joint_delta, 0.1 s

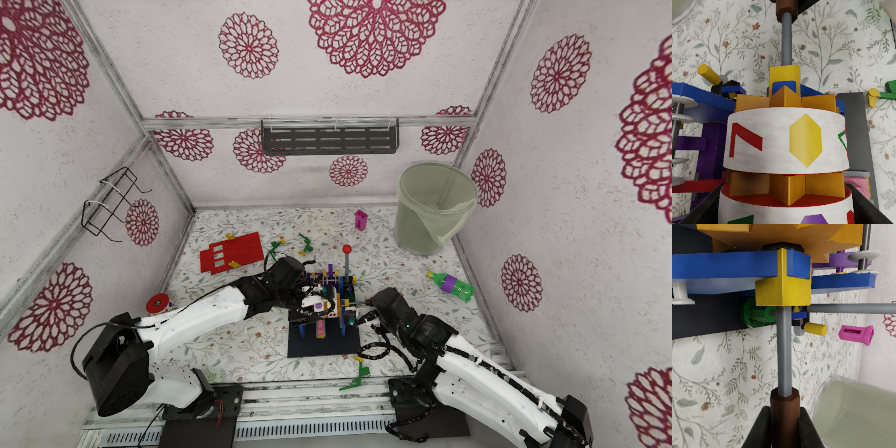R joints 43 44 31 -36 17 -59, 209 -174 151, 68 23 -69, 71 1 70, 17. L joints -48 85 56 -25 19 38, 210 -13 146, 13 -64 -76, -99 -1 -17, 72. Camera -116 -46 884, 65 -3 -76, -4 -100 0

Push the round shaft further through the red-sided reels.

R500500500501500500497 L500500500500500500499
